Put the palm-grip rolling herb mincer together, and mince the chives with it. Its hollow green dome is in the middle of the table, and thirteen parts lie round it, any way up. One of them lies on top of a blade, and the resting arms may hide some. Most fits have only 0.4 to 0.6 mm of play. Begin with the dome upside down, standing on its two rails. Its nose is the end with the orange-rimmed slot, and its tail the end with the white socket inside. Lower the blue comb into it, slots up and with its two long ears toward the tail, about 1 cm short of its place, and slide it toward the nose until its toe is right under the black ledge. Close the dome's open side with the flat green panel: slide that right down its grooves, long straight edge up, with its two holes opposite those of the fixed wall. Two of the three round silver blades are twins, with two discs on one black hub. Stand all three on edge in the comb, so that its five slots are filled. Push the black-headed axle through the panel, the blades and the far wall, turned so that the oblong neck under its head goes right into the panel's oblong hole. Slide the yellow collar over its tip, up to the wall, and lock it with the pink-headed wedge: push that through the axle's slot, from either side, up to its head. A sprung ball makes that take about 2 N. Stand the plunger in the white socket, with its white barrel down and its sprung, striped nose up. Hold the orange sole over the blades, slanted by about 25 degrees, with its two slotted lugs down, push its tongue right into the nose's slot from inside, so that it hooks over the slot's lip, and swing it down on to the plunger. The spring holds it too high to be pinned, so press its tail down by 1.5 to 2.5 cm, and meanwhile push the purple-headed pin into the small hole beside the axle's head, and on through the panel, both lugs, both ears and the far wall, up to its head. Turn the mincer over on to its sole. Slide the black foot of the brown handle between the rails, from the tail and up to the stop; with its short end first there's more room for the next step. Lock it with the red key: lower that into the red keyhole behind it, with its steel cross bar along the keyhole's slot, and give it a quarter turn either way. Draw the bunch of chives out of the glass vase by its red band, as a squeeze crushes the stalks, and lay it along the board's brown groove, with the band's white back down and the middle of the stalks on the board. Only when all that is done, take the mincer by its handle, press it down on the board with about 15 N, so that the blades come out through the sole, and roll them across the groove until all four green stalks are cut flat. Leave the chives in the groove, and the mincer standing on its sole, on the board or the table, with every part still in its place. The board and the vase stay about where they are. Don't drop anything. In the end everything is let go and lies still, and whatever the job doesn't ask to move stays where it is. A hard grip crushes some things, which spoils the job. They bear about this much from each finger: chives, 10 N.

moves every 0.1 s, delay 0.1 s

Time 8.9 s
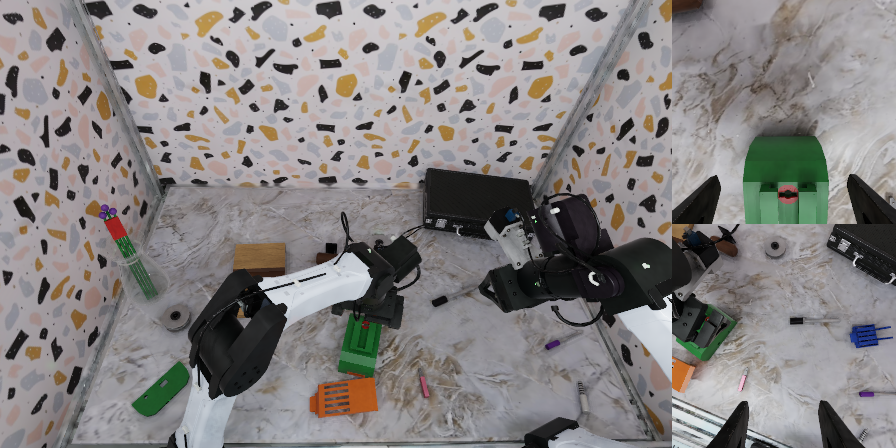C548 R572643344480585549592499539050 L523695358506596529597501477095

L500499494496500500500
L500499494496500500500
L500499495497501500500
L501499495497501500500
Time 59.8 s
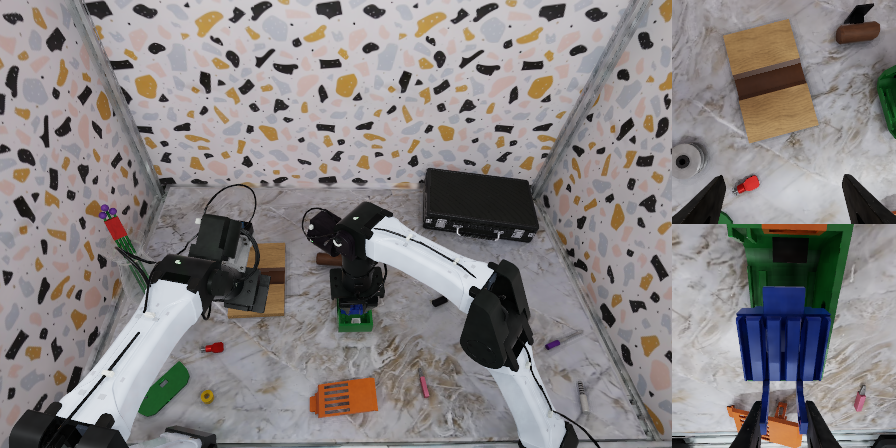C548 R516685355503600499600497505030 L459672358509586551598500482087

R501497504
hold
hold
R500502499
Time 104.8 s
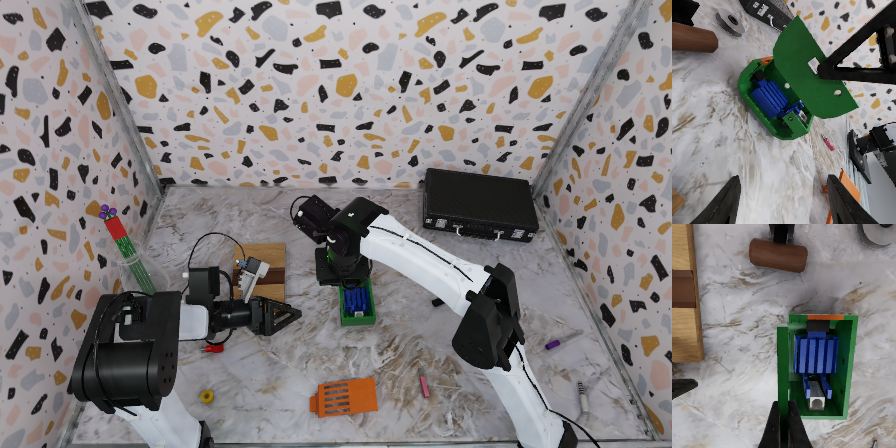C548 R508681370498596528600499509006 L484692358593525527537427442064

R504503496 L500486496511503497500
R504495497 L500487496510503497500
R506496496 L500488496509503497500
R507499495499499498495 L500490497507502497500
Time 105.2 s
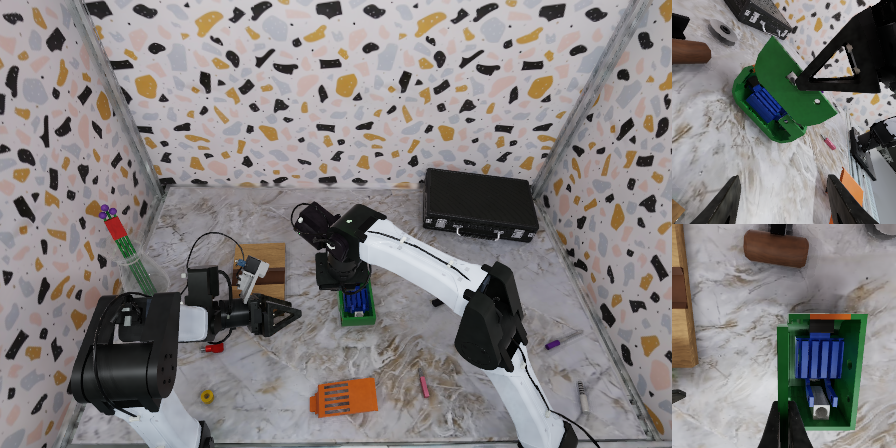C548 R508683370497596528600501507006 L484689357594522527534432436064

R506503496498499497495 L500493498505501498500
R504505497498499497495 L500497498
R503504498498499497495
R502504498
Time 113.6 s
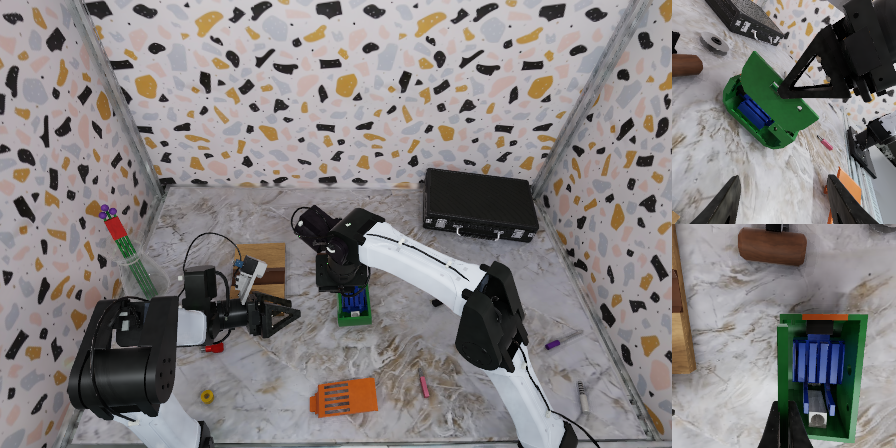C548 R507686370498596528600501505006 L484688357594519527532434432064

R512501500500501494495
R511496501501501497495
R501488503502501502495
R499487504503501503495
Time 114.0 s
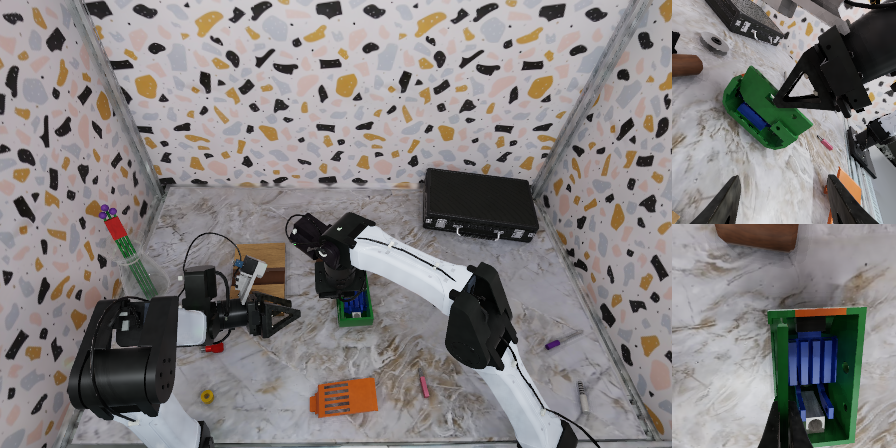C548 R509690369506597525600493504006 L484688357594519527532434432064

R499487504503501503495
R499487504503500503495
R499487504503500503495
R499488504503500503495
R499488503503500503495
R498488502503500503495
R498489502502500503495
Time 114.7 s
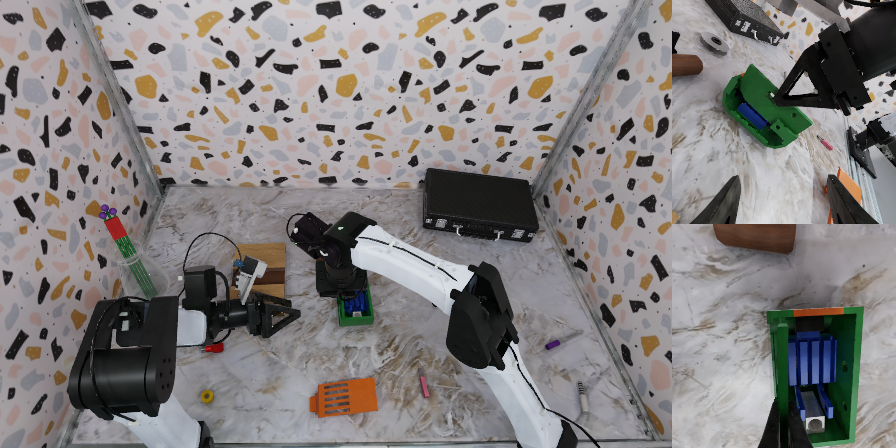C548 R510690369506596526600493504006 L484688357594519527532434432064

R497492501
R496497500
R496501499
R496503499
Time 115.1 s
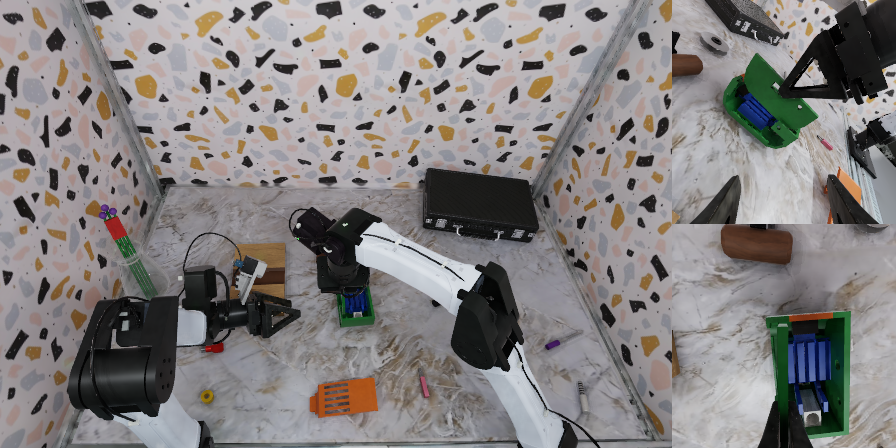C548 R510687370504596528600495503006 L484688357594519527532434432064

R497503499
R497503499
R497503499
R497503499
R498503499
R498503499
R499504499
R499504499
R499504499
R500504499
R500504500
R500504500
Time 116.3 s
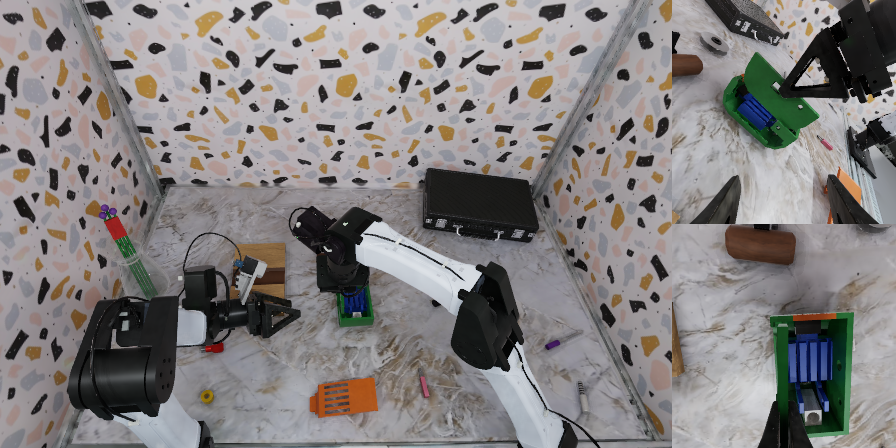C548 R509686370503596528600496504006 L484688357594519527532434432064

R500504500
R500503500
hold
hold
hold
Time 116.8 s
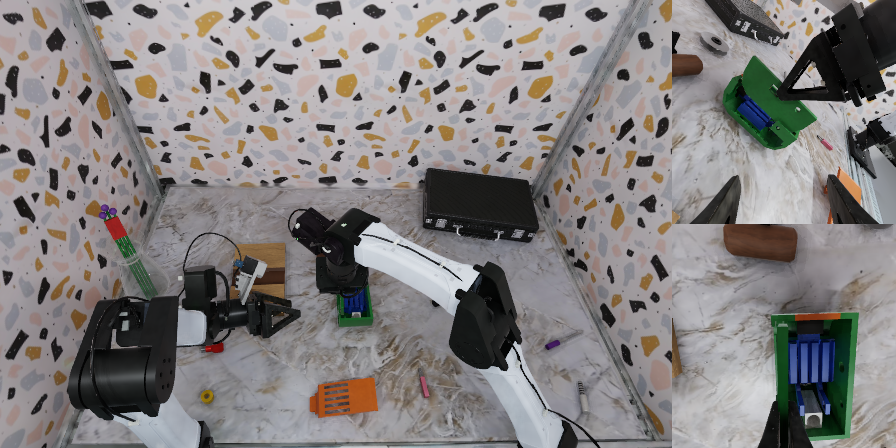C548 R509687370503596527600496504006 L484688357594519527532434432064

hold
R501502501501499501495
R501505501502498502495
R502509500501498503495
R501506499502497504495
R501503501502498505495
R501508501501498504495
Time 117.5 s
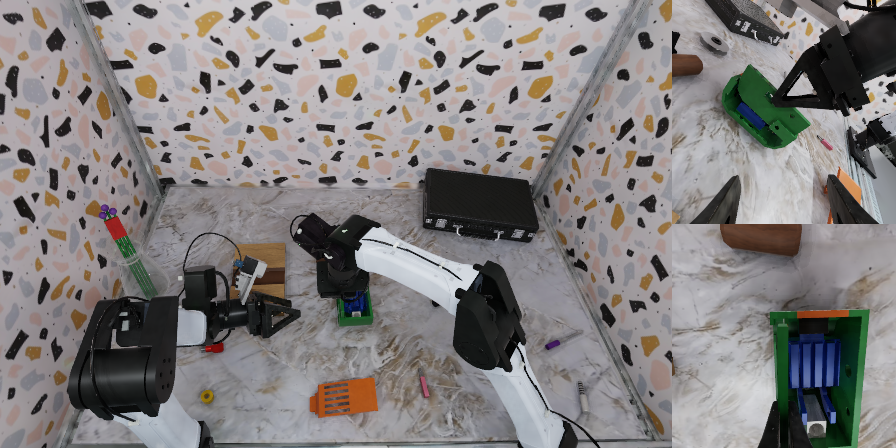C548 R509691369501596528600497505006 L484688357594519527532434432064

R500512500501499503495
R501516500
R501518501
R501521501
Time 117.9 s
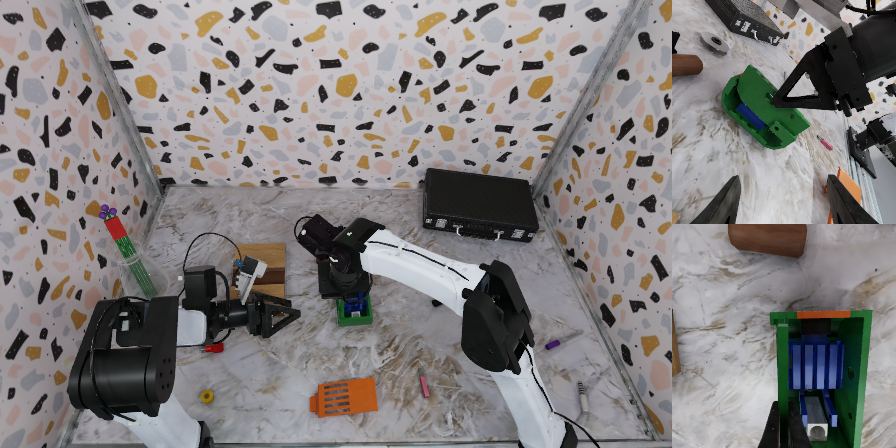C548 R509691369498596529600500506006 L484688357594519527532434432064

R501524501
R501525501
R501528501
R501530501
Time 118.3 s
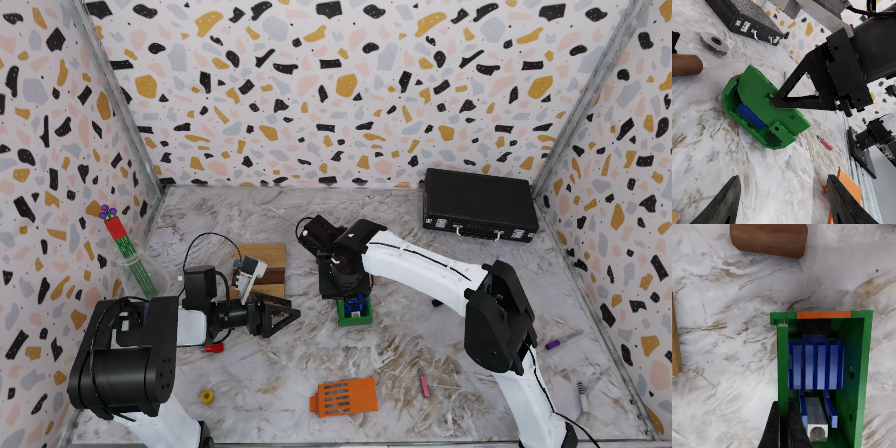C548 R509691369497595530600501507006 L484688357594519527532434432064

R501530501
R501530500
R501530500498500498495
R501530500498500498495
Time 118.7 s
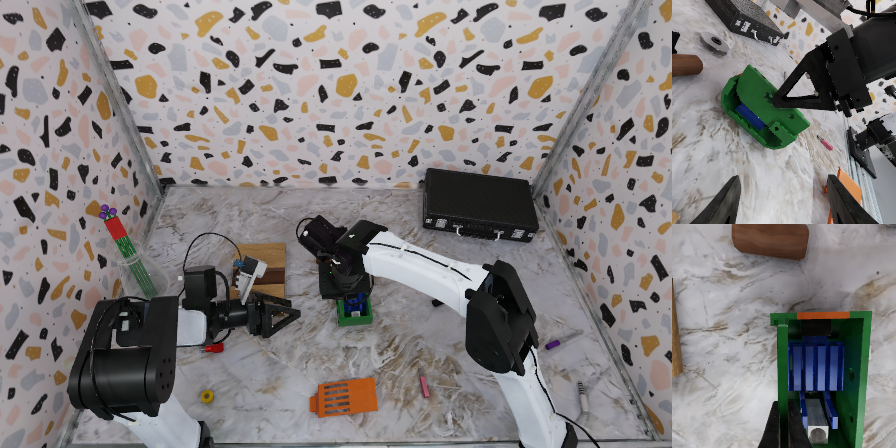C548 R509691369496595530600502507006 L484688357594519527532434432064

R501530500498500498495
R501530500498501498495
R501530500498501498495
R501530500498500498495
R501530500498500498495
R501530500498500498495
R501530500498501498495
R501530500498501498495
R501530500498500498495
R500500500500500500495
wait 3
R500501500500500500526
R500501500500500500526
R500501500500500500519
hold
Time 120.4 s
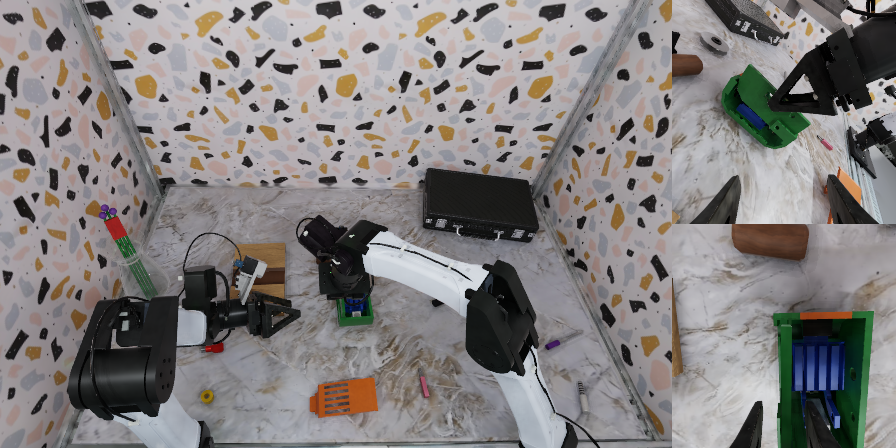C548 R509691369496595530600502507030 L484688357594519527532434432064

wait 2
R501501500500501498500
R501501500500502497500
R502500500500502497500
R504499500501502497500
R505497500501501497500
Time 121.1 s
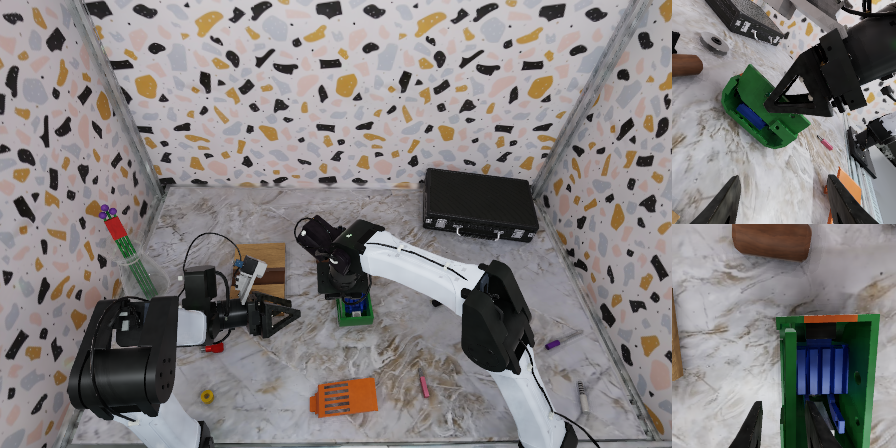C548 R508692370497595530600501507031 L484688357594519527532434432064

R505497500501501498500
R504497500
R503498500
R502498500
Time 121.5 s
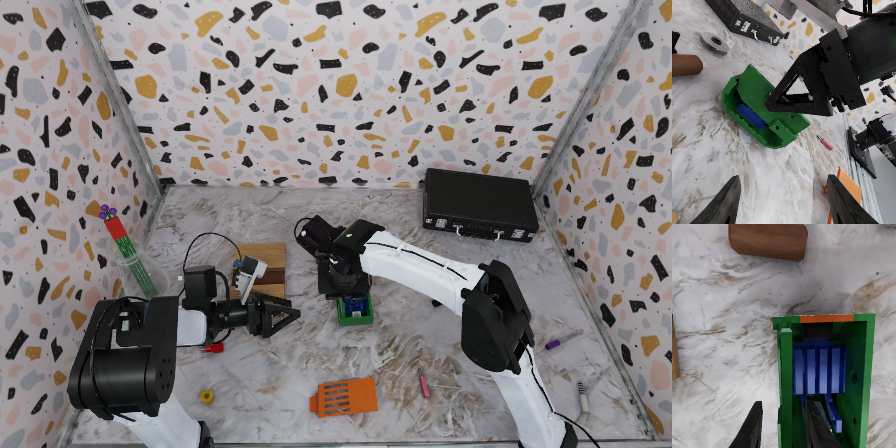C548 R509691370498595530600500506031 L484688357594519527532434432064

R501498500
R500498500
R500498500
R499498500
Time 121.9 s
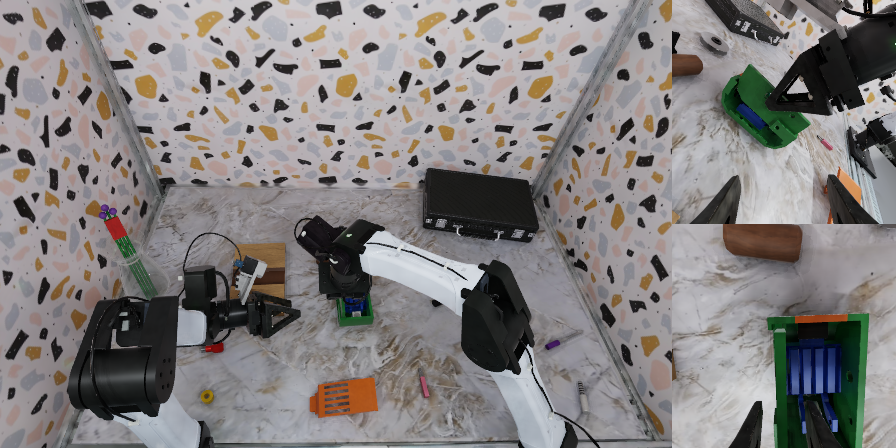C548 R509691370499595531600499505031 L484688357594519527532434432064

R499498500
R499498500
R499498500
R499498500
R499498500
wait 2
R500499500500500500469
R500499500500500500469
R500499500500500500489
R500500499500500500495
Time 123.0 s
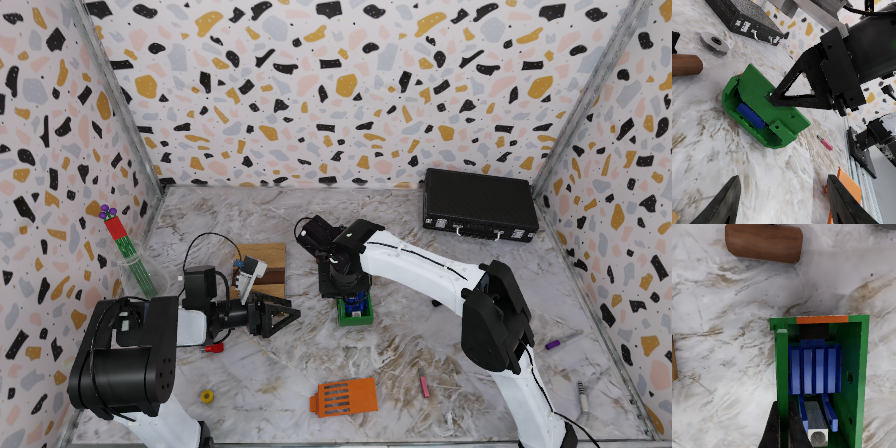C548 R509691370499595531600499505006 L484688357594519527532434432064

R500499500500500500495
R500500500500500500495
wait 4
R500497501
R501495502500499499495
R500494503501498500495
R499496503501496500495
R501500502500497499495
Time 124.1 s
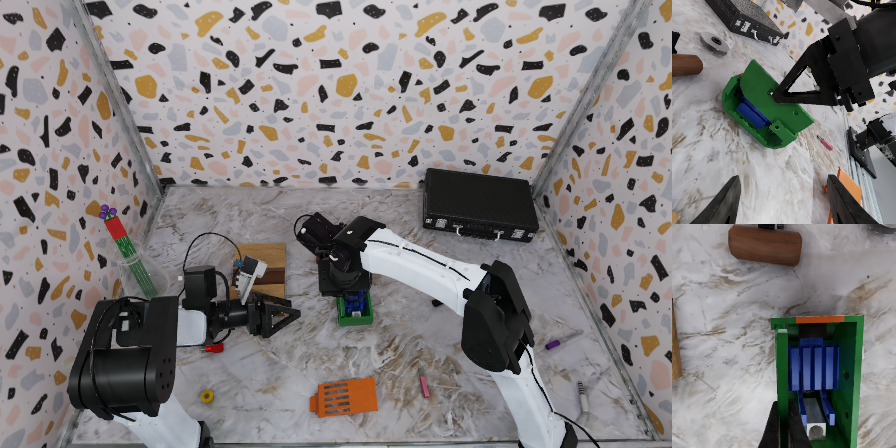C548 R509689370499595531600499506006 L484688357594519527532434432064

R500500502
R501500502
R501501502
R501501502
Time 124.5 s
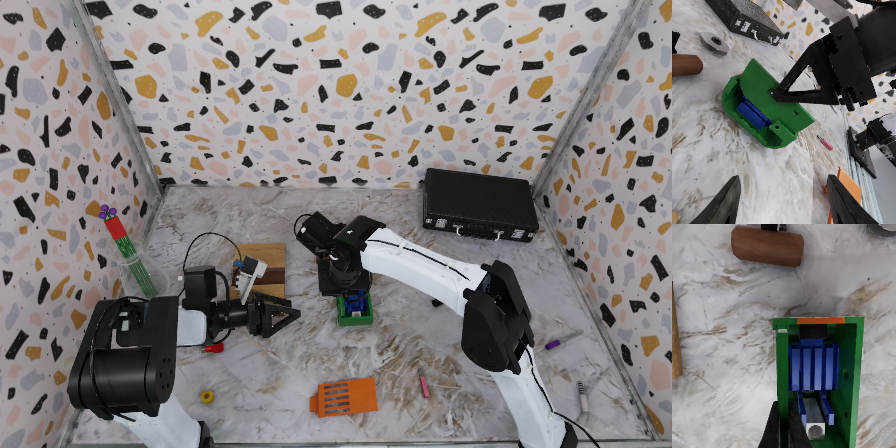C548 R509689370499595531600499507006 L484688357594519527532434432064

R501502502
R501501502
R501502501
hold
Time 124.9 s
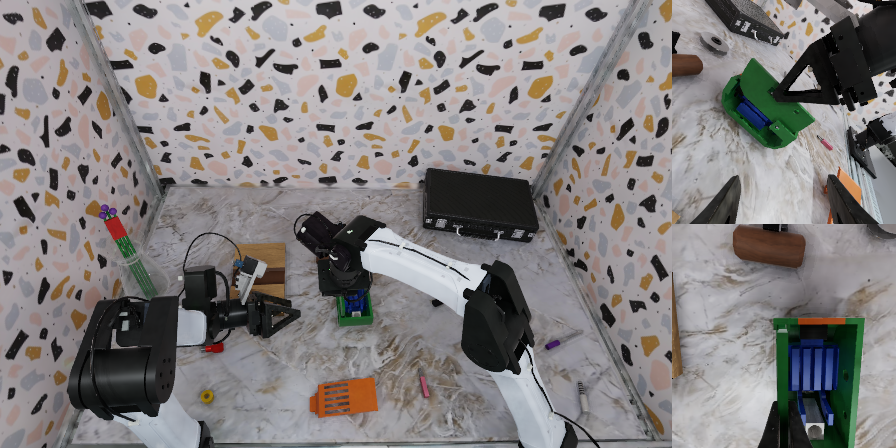C548 R509689370499595531600499508006 L484688357594519527532434432064

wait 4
R499502500
R498503501500501501495
R498504501
R498505501500502502495
R499507501
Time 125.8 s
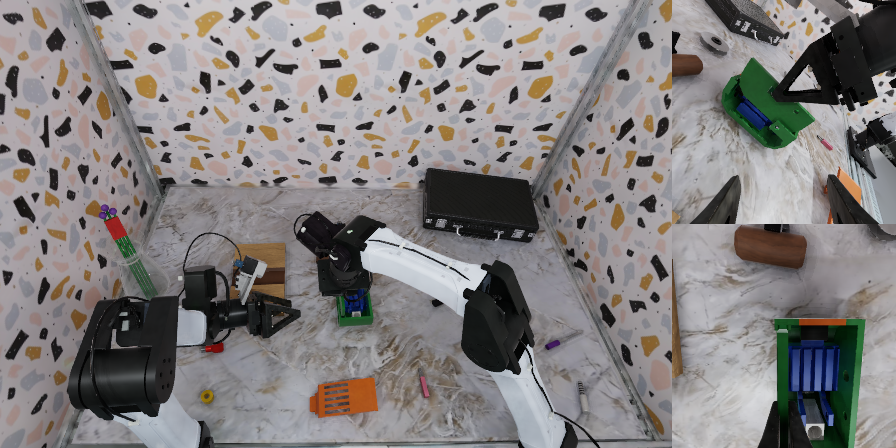C548 R509689371498595532600499509006 L484688357594519527532434432064

R499509500
R499510499
R499510499
R500511499
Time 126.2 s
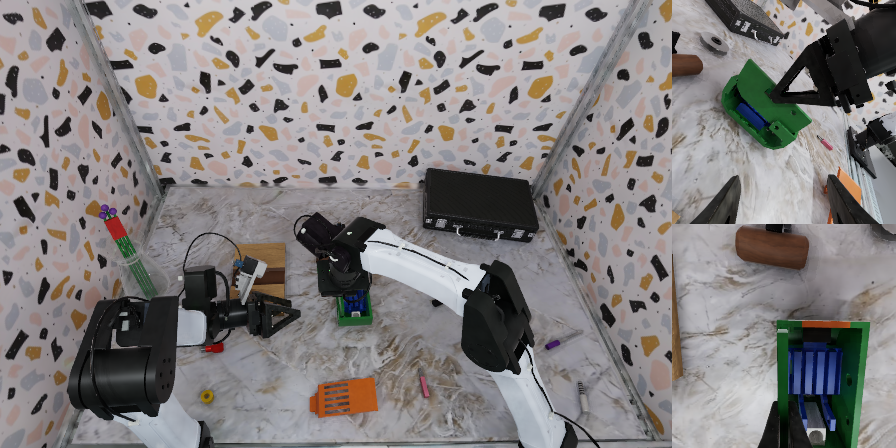C548 R509690371498595532600499509006 L484688357594519527532434432064

R500511499
R500510499
R500510499
R500510499
R500510499
R500510499
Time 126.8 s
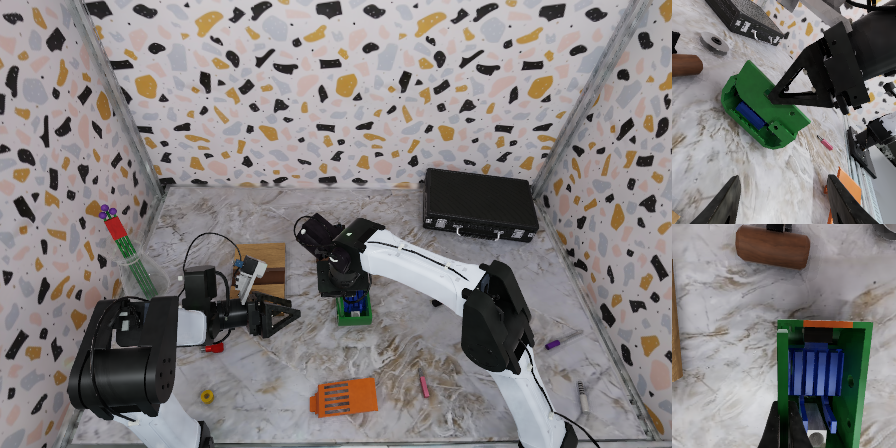C548 R508690371498595532600500509006 L484688357594519527532434432064

R500510499
R500510499
R500510499
R500510499
R500510499
R500510499
R500510499
R500510499
R500508499
R500506499
R500503499498502500495
R500501499499503500495
R500499499499503500495
R500497499499503500495
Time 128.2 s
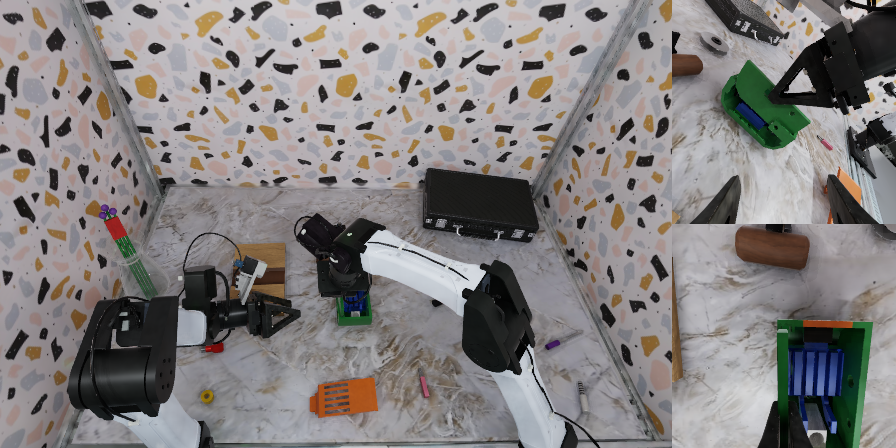C548 R509690371497595532600500508006 L484688357594519527532434432064

R500497500499503500495
R500497500
R500497500
R500498500
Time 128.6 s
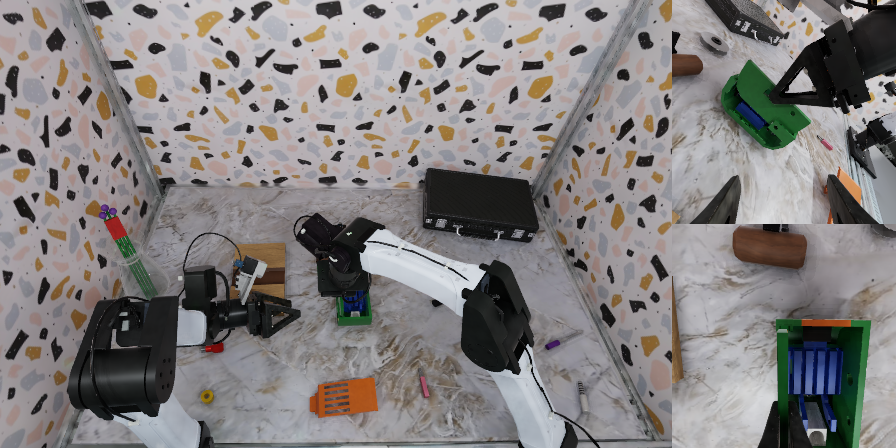C548 R509690371498595532600500507006 L484688357594519527532434432064

R500498500
R500498500
R500498500
hold
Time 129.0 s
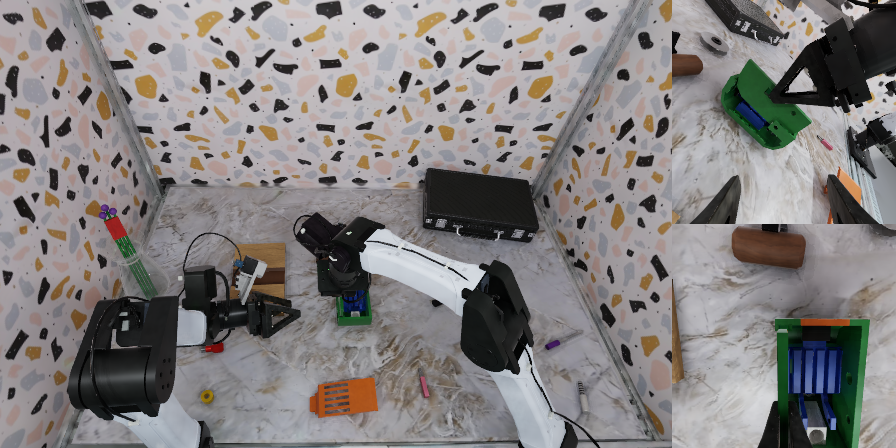C548 R509690371498595532600500506006 L484688357594519527532434432064

hold
hold
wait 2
R500500501499501500495
R500501501
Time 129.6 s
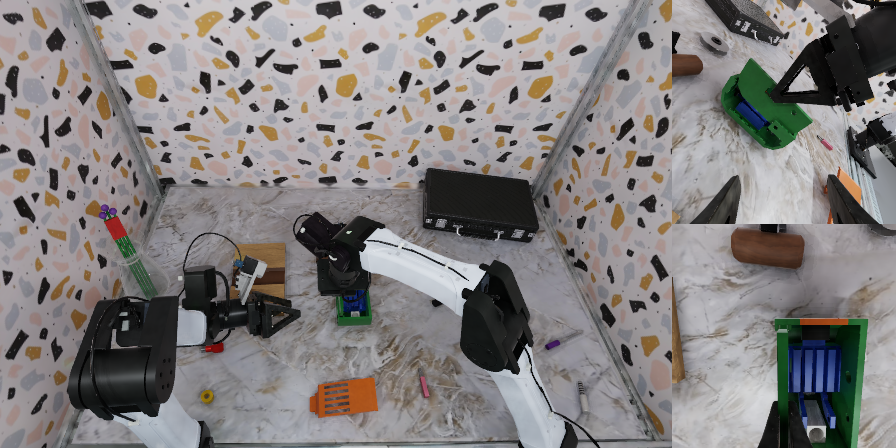C548 R509689371498595531600500505006 L484688357594519527532434432064

hold
R500503501
R500504500
R500506500
R500508500
R500509500
R500511500
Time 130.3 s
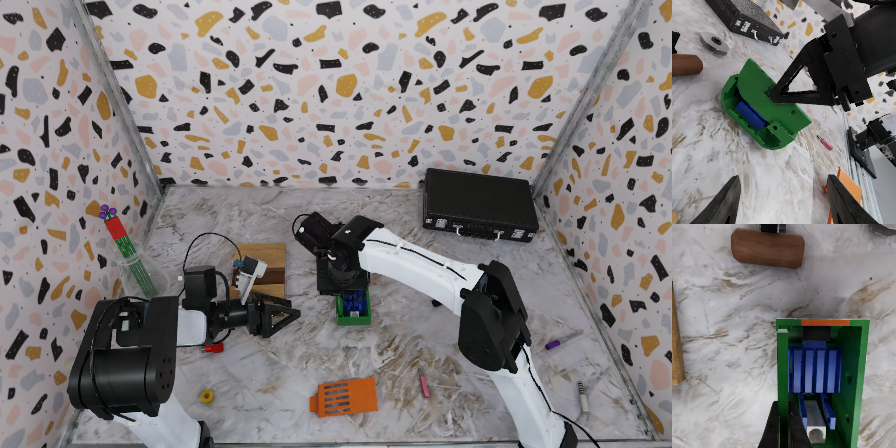C548 R508690371499595531600500505006 L484688357594519527532434432064

R500511500
R501509500
R501508500
R501509500
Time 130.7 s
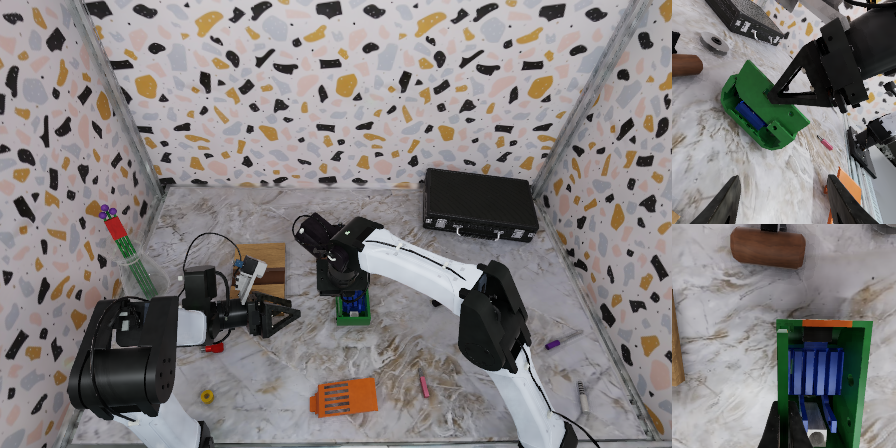C548 R508690371499595531600500504006 L484688357594519527532434432064

R501508500
R501509500
R501508500
R501508500
R501508500
R501508500
R501508500
R501508500
R501508500
R500507500
R500505499
R500503499
R500502499500501500495
R500500499
R500499500
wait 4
R500496500
R501493501
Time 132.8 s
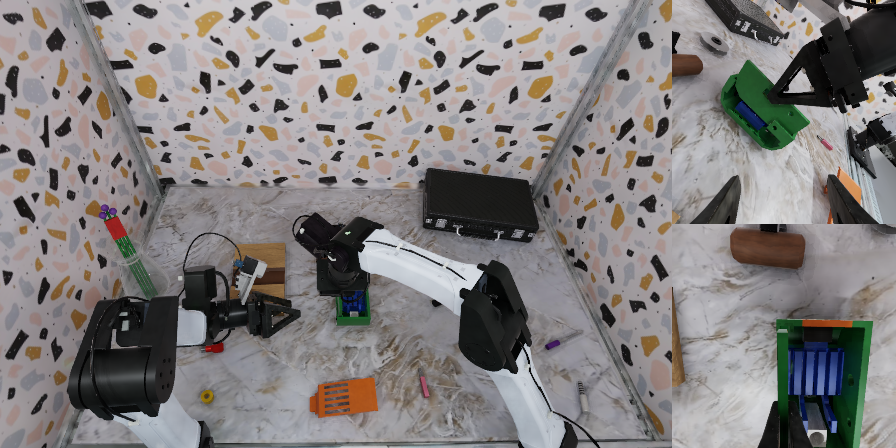C548 R508690371498595532600500504006 L484688357594519527532434432064

R501492503499502499495
R501492504499504499495
R501493503499503500495
R503494501
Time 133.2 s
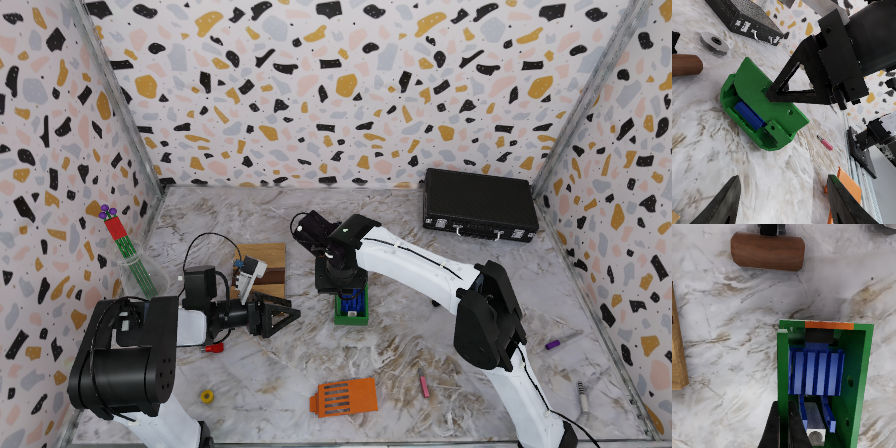C548 R507690372499595531600500501006 L484688357594519527532434432064

R504495501
R503495501
R503494501
R502494501
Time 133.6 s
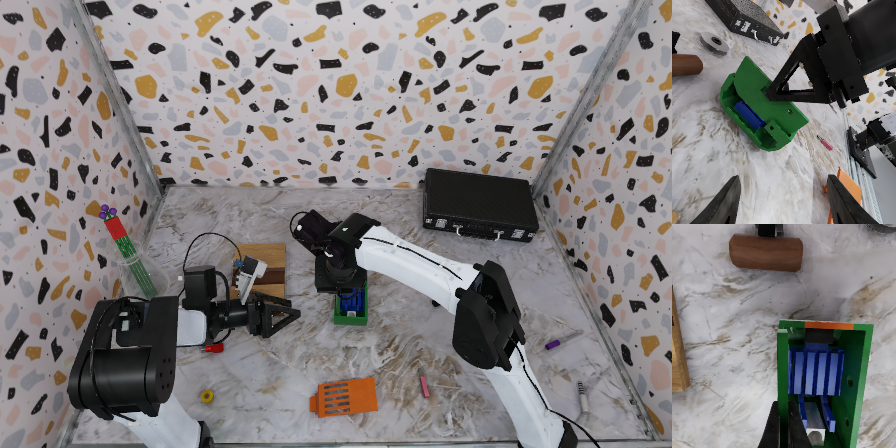C548 R508689372500595531600500500006 L484688357594519527532434432064

R501495501
R500496500
R500498500
hold
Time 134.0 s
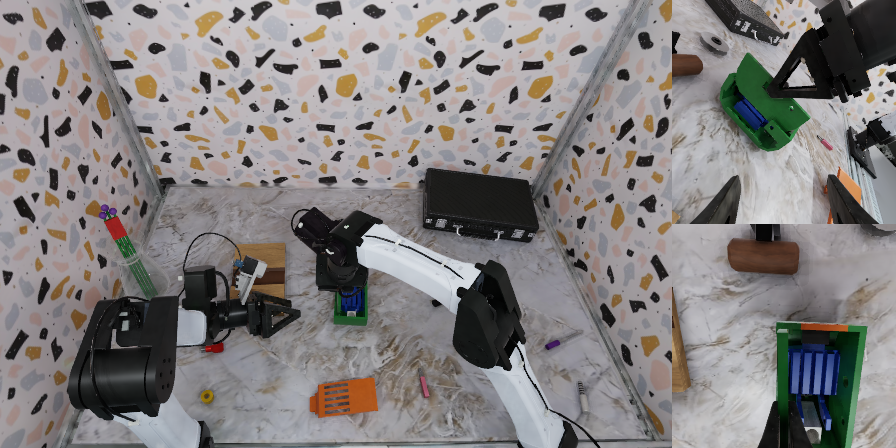C548 R508689373500595531600500500006 L484688357594519527532434432064

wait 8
R500497498500501500495
R499496497
R498496497501504500495
R497496498501506500495
R497495500502506500495
R497497501502505500495
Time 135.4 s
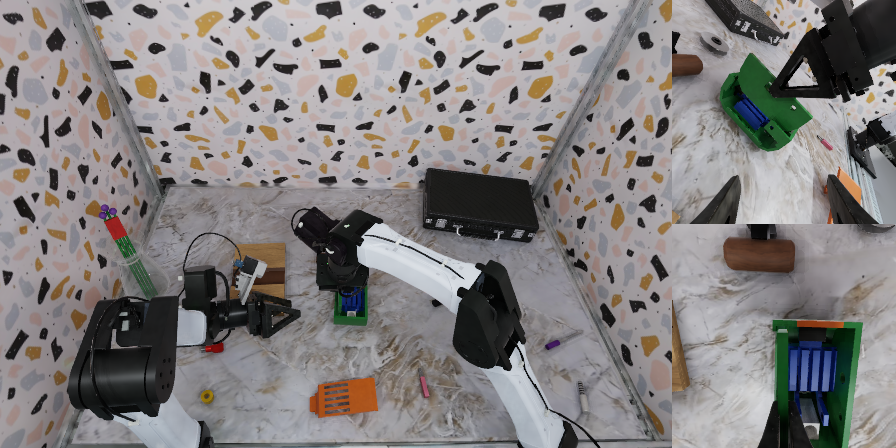C548 R509688372500595530600501498006 L484688357594519527532434432064

R498502500501503499495
R499504500
R499504500
R498505501
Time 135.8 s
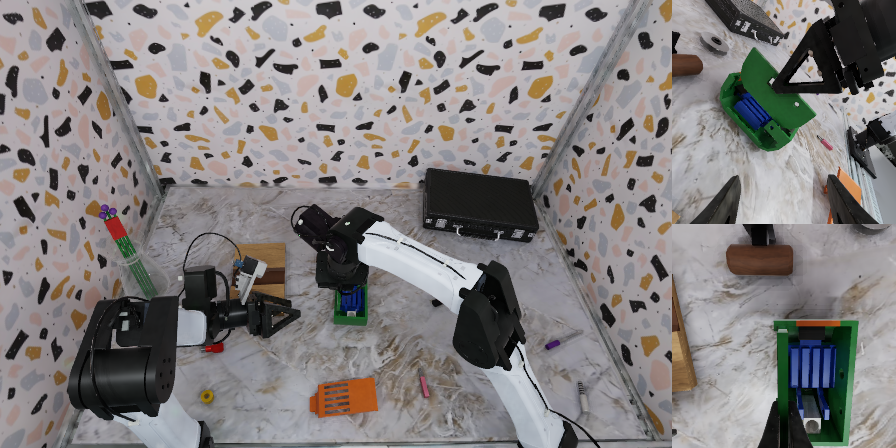C548 R508686372500595531600502495006 L484688357594519527532434432064

R499505501
R500505501
R500502501
R500500500
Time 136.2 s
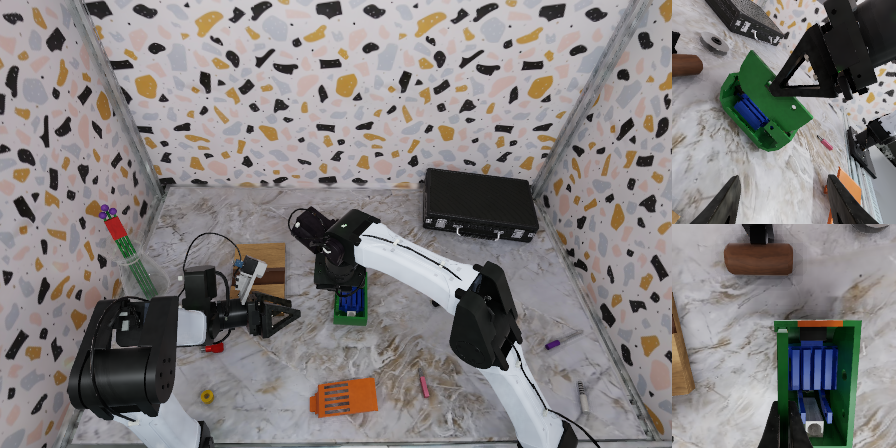C548 R508687372502595531600500494006 L484688357594519527532434432064

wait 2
R500501500
R500503499
R500505499
R500507498
R500507498
R500506498
R500505498
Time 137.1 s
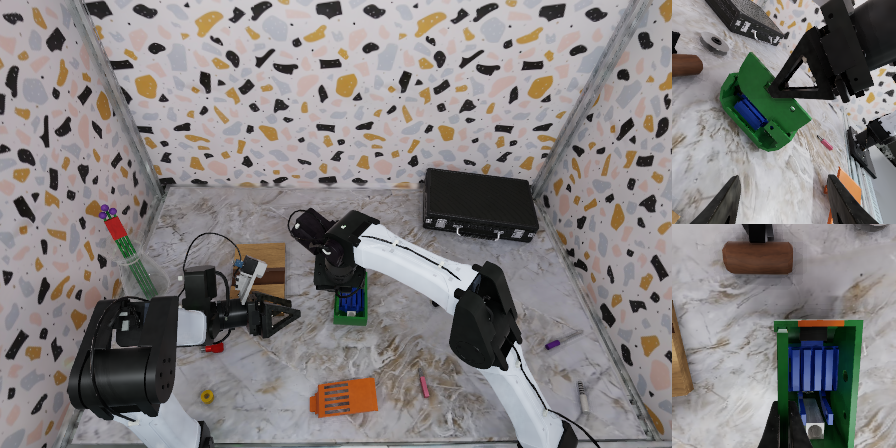C548 R508688372502595531600500494006 L484688357594519527532434432064

R501504499
R501503499
hold
hold
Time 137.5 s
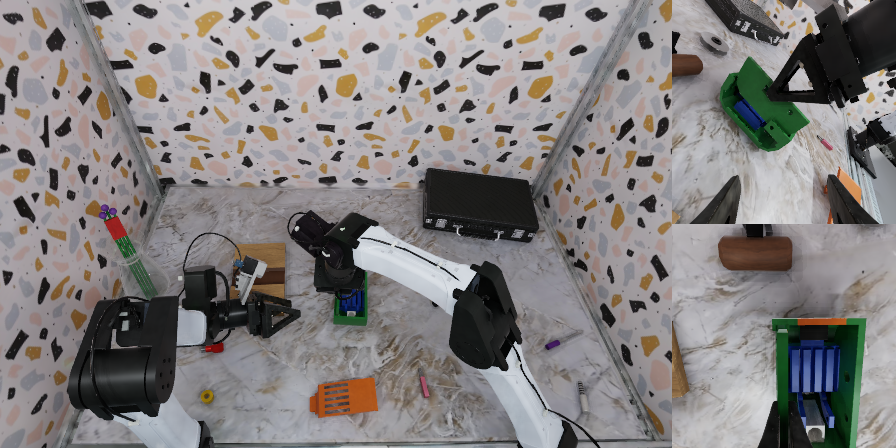C548 R508690372502595531600499494006 L484688357594519527532434432064

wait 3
R500498499
R500498499
R500498500
R500498500
R500498500
R499497500
R498497500
R498496500
R497496501
R497496501
R497496501
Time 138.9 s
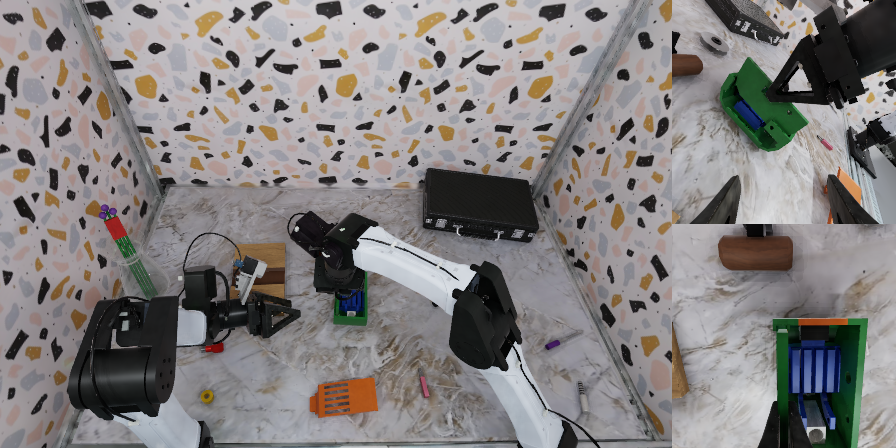C548 R508690372502595531600500494006 L484688357594519527532434432064

R497497501
R497497501
R498498501
hold
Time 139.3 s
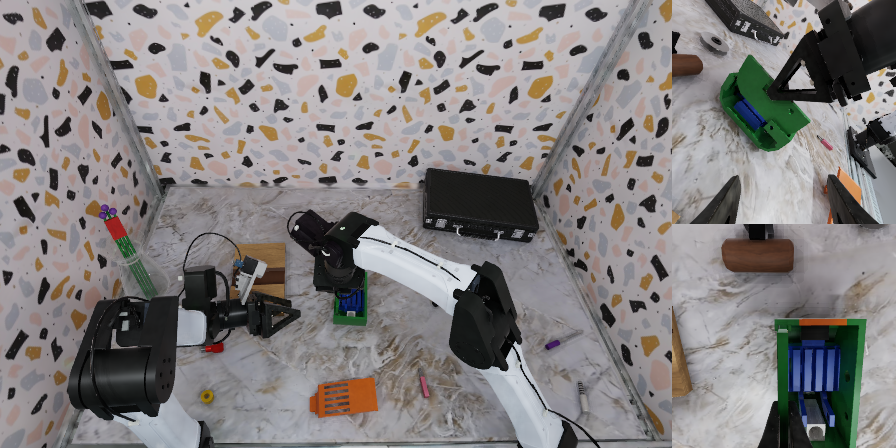C548 R508688372502595531600500494006 L484688357594519527532434432064

R499502500
R499502500
R499502500
R499502500
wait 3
R500502500
R500502500
R500502501
R500502501
hold
hold
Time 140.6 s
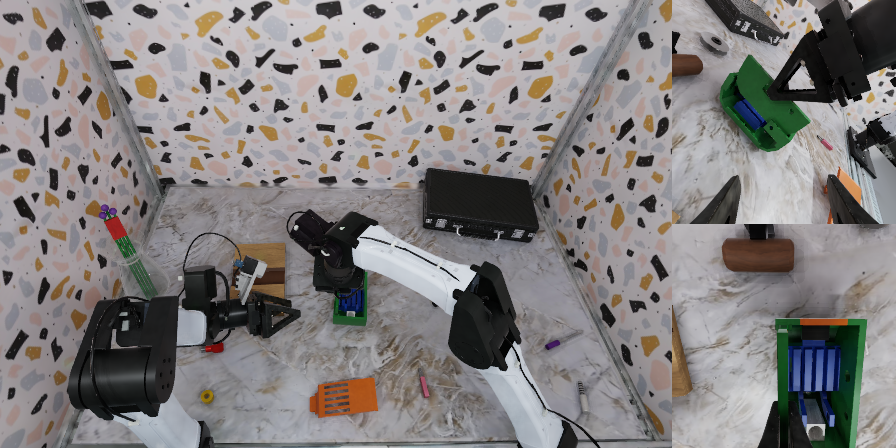C548 R508689372502595531600500494006 L484688357594519527532434432064

hold
hold
hold
R500499501
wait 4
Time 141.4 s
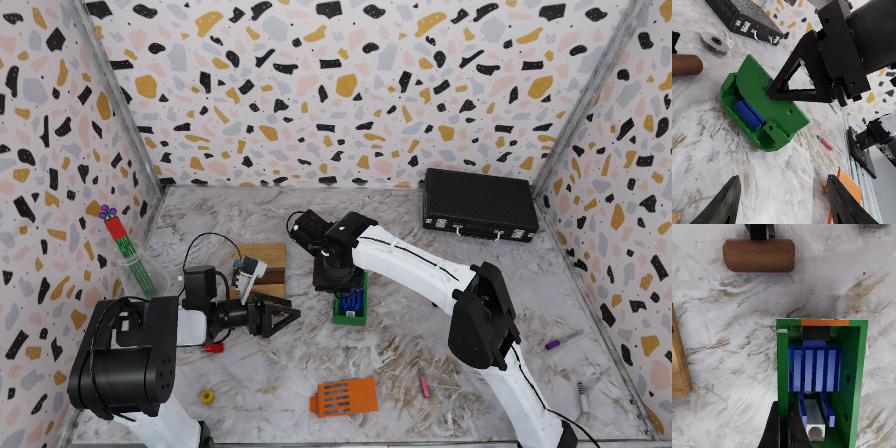C548 R507689372502595531600500494006 L484688357594519527532434432064

R501500501500501500495
R501500500500503501495
hold
hold
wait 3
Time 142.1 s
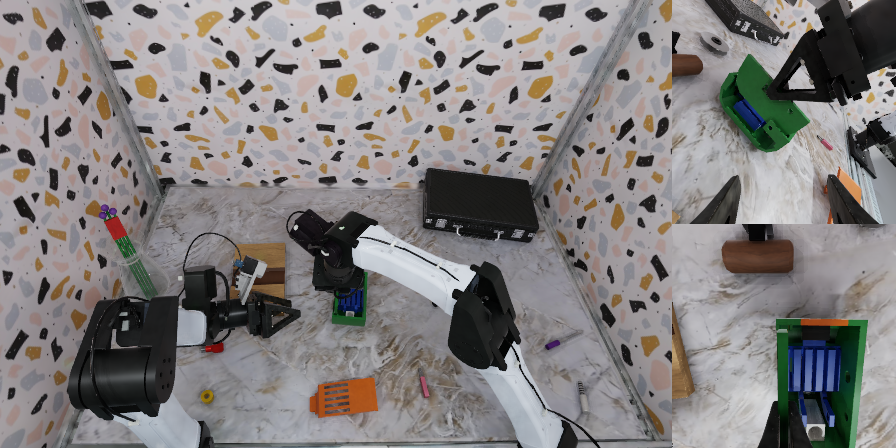C548 R507689372502595531600500493006 L484688357594519527532434432064

R501500500500502500495
hold
hold
hold
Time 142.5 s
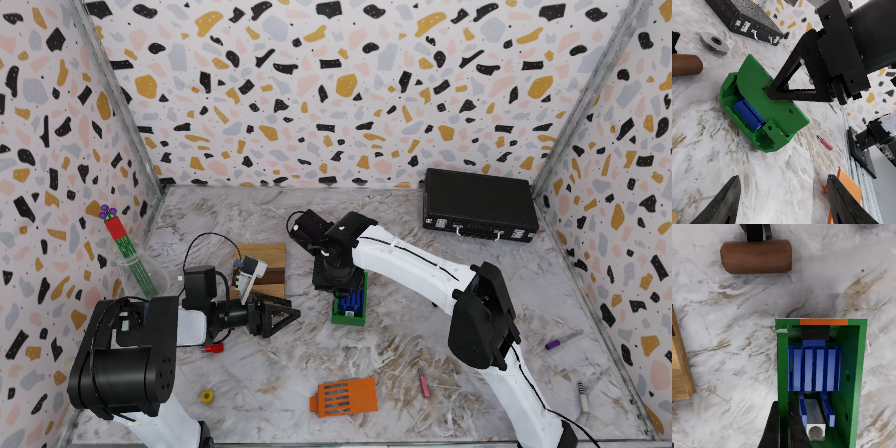C548 R507689372502595531600501491006 L484688357594519527532434432064

hold
R501502500
R501504500
R501506501
R501508501
R501510501
R500511501
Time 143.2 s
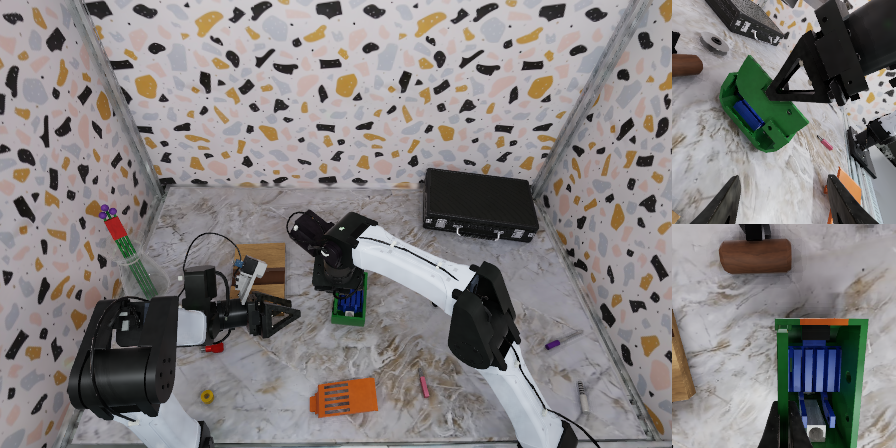C548 R507689372502595531600501491006 L484688357594519527532434432064

R500508500
R500506500
R501505500
R501505500
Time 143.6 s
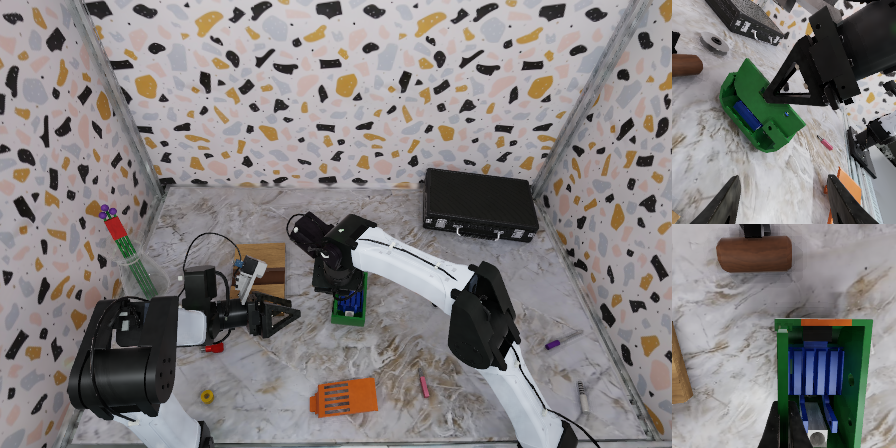C548 R507691372502595531600501491006 L484688357594519527532434432064

R501505500
R501504500
R501503500
hold
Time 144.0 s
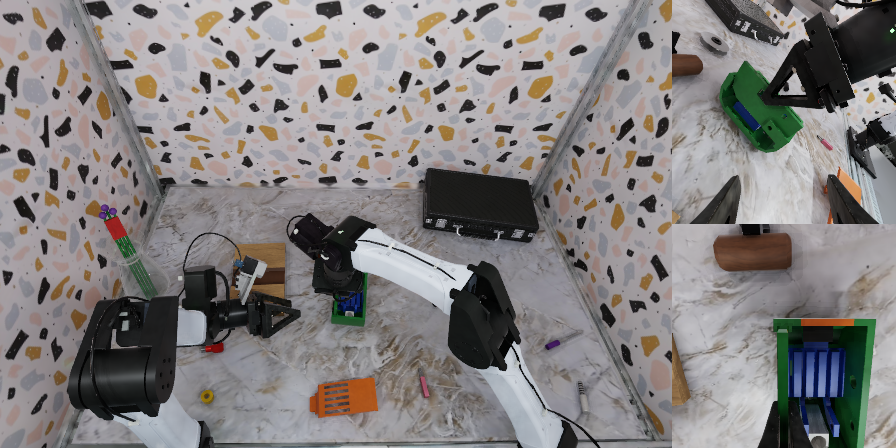C548 R507692372502595531600501491006 L484688357594519527532434432064

hold
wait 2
R500503500
R500508500
R500511500500501499495
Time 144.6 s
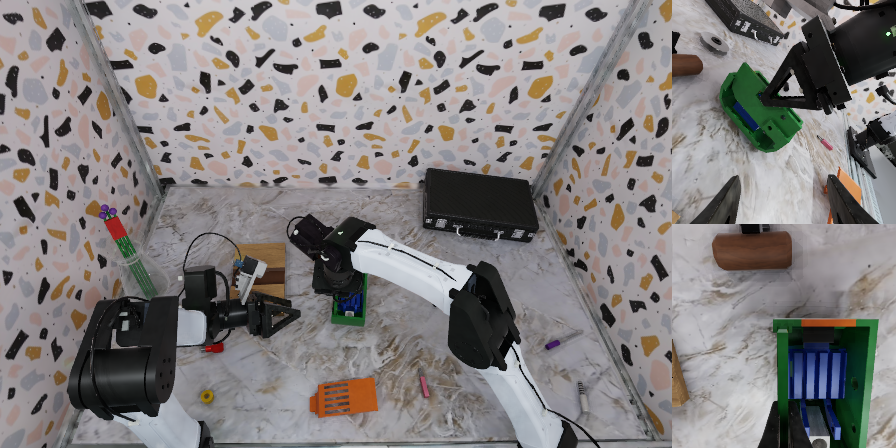C548 R507693372502595531600501491006 L484688357594519527532434432064

R500511501
R500509501
R501511501
R501513501
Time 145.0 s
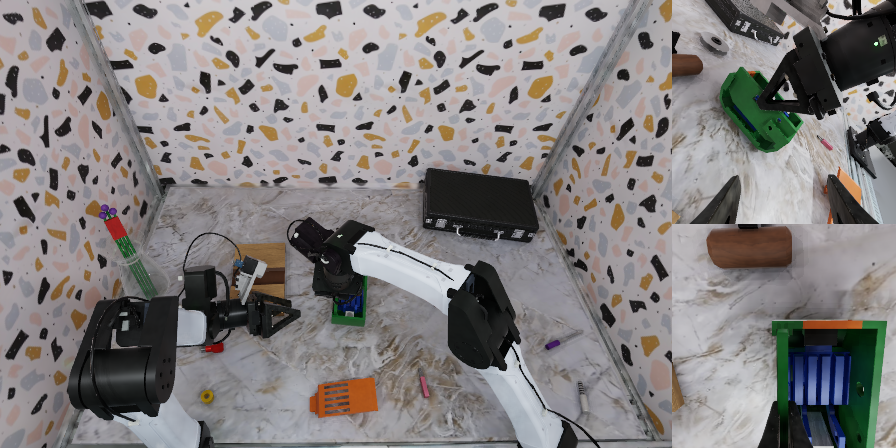C548 R508695372502595531600501490006 L484688357594519527532434432064

R501511501
R500511501
R500511500
R500510500
